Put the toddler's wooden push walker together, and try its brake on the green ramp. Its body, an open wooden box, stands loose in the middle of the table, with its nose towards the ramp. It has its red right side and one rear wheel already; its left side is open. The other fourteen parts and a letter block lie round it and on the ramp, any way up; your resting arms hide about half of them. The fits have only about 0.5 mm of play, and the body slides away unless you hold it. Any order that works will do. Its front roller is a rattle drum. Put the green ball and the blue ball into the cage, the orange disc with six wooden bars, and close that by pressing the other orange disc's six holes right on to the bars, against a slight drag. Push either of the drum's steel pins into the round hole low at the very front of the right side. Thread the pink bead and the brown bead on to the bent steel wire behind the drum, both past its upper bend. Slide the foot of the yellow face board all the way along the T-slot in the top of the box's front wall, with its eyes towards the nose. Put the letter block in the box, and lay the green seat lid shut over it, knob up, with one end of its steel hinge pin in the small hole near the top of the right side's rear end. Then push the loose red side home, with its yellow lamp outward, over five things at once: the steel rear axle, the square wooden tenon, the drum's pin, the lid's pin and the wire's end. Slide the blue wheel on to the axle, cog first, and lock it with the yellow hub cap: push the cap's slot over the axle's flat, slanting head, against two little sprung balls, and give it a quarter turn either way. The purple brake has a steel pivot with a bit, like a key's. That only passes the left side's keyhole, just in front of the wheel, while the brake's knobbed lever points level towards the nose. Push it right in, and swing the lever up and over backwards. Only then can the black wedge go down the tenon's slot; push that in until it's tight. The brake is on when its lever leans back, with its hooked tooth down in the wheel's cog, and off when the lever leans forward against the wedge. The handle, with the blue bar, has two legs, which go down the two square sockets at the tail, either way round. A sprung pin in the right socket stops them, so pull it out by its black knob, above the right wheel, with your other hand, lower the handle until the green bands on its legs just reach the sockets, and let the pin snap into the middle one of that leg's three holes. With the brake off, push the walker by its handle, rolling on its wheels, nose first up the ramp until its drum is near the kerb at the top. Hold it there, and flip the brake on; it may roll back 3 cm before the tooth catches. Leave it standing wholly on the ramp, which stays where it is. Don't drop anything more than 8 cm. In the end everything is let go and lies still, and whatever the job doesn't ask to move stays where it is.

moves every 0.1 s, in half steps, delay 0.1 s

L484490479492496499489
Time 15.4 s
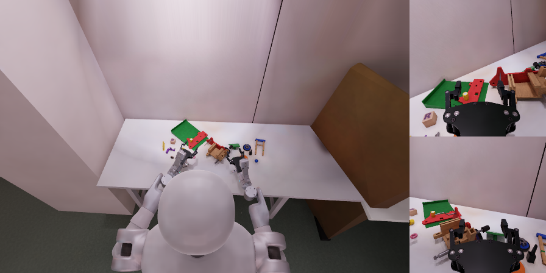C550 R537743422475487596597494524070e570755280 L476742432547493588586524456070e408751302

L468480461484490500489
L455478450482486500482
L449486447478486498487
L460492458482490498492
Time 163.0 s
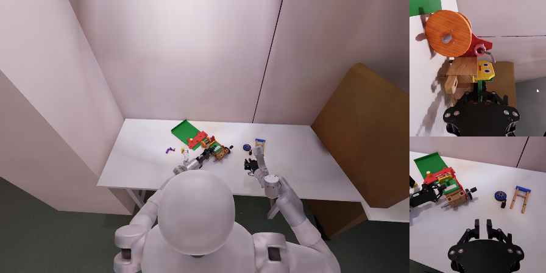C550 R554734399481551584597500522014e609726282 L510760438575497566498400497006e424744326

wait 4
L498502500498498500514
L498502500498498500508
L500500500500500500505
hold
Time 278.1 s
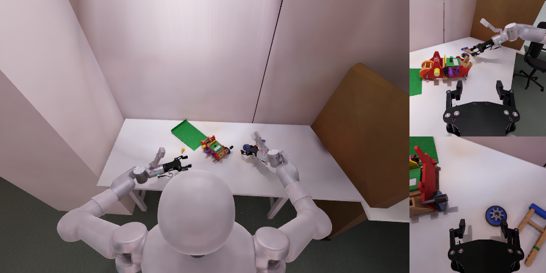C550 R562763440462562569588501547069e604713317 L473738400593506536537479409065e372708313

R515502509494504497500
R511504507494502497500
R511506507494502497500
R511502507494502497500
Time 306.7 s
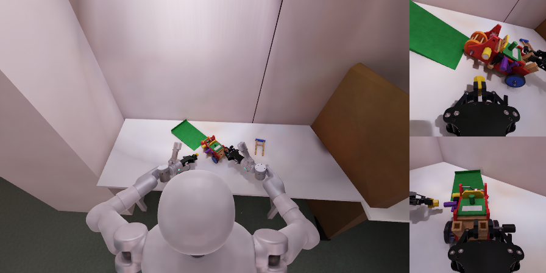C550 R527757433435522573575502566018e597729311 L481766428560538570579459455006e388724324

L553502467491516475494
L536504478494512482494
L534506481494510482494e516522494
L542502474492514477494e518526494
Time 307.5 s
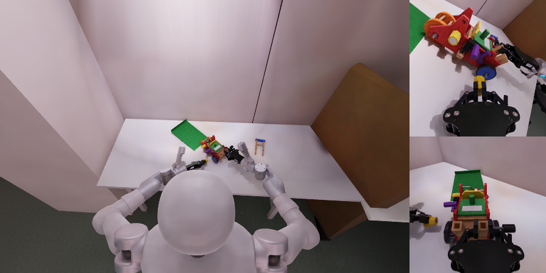C550 R527757433435522573575502566018e597729311 L496766418579525555557436447007e392730323

L521502488495506488494
L513502493497504492494
L510506499
L510506503498502496494
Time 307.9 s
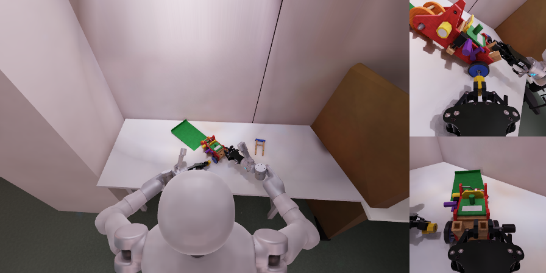C550 R527757433435522573575502566018e597729311 L500767416583520552550431447007e395732324

L514508503
L514508503500502498494
L515506505500504496494
L509504505
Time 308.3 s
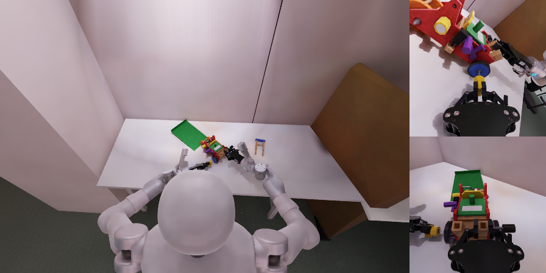C550 R527757433435522573575502566018e597729311 L502768416584519550548430447007e397732325

L504502504
hold
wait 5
L504500502
L506498503500498500494
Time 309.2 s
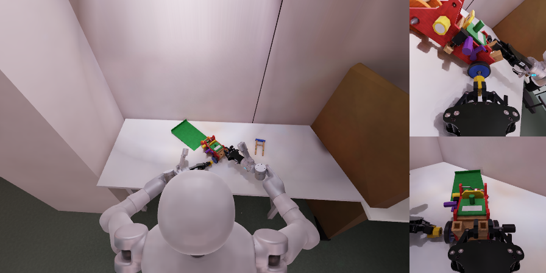C550 R527757433435522573575502566018e597729311 L503769417585519550547429447007e398733325

L506498503
hold
L504498504
L505498506
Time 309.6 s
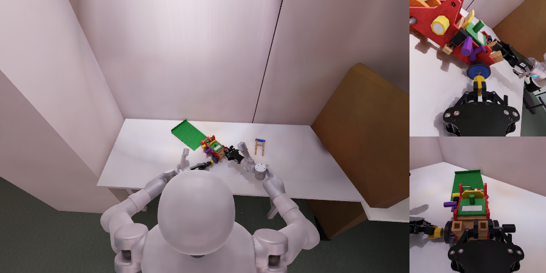C550 R527757433435522573575502566018e597729311 L504769417585519550547429447007e399733326

L507498507
L507500507
L507500507
L507500507
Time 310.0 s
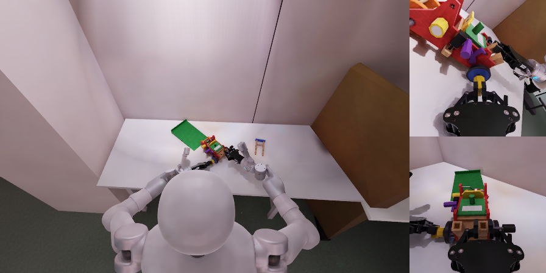C550 R527757433435522573575502566018e597729311 L505768418584518550547429447007e400733327

L507500507
L509500507
L507500505
hold
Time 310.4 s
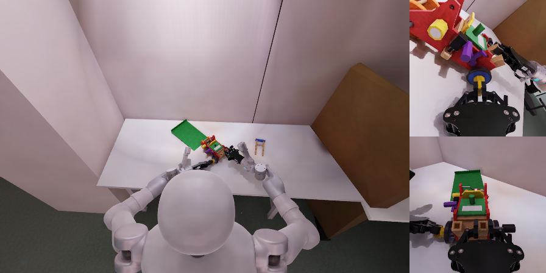C550 R527757433436522573575502566018e597729311 L506769420584519550547429447007e402733328

hold
hold
L500500500502500502494
L500500500506500503494
L500500500513500511494
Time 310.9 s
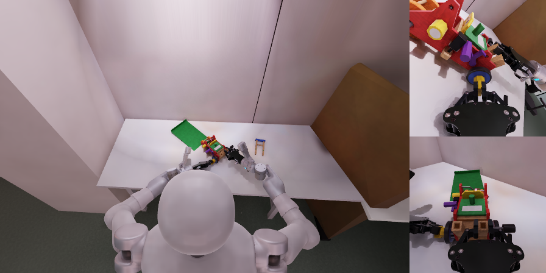C550 R527757433436522573575502566018e597729311 L507769420584519550547430446007e402733328

L500498498520500518494
L500498498524500522494
L500498498526500524494
L500498498528500523494
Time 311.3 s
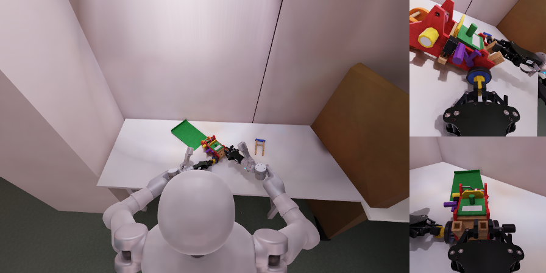C550 R528757433436522573575502566018e597729311 L507769420582522553556446437007e401732328

L500498498528500523494
L500498498526500524494
L500498498526500524494
L500498498528500523494
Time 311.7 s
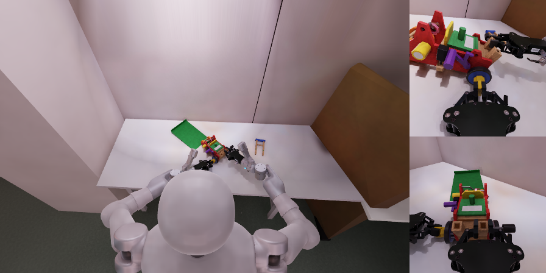C550 R528757433436522573575502566018e597729311 L507769419578524558563470428007e399730329

L500498498528500523494
L500498498526500524494
L500498498526500524494
L500498500526500524494
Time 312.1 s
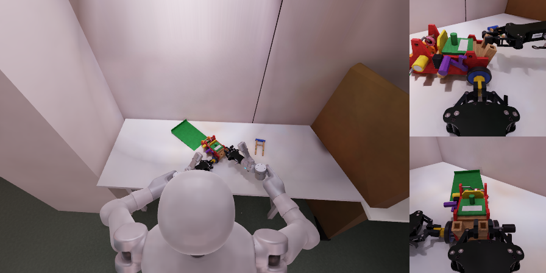C550 R527757433436522573575502566018e597729311 L507769419573525563566497425007e399729330

L500498500526502524494
L500498500528502523494
L500498500528500523494
L500498498526500524494
